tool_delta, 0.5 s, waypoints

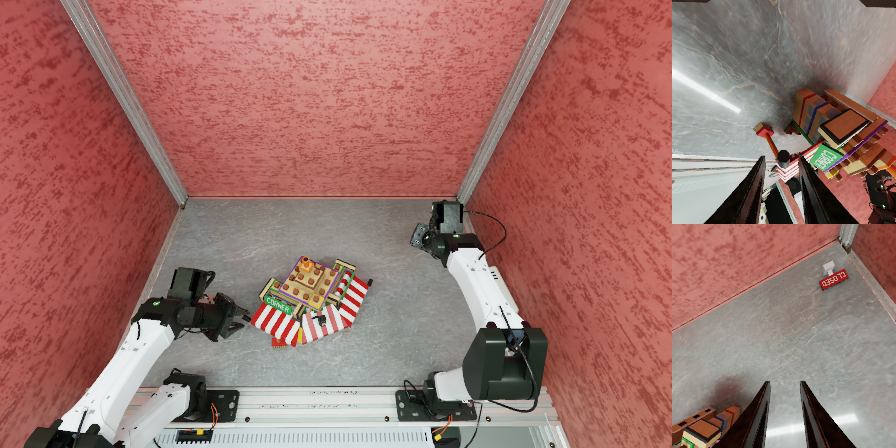R 262 699 520, -1 76 65, 92 26 -29, 31. L -239 777 306, 53 81 27, 39 -51 77, 34. Camera 893, 1 77 63, 100 -1 0

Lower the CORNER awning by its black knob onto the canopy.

R500500500500500500501 L503502510500502499499
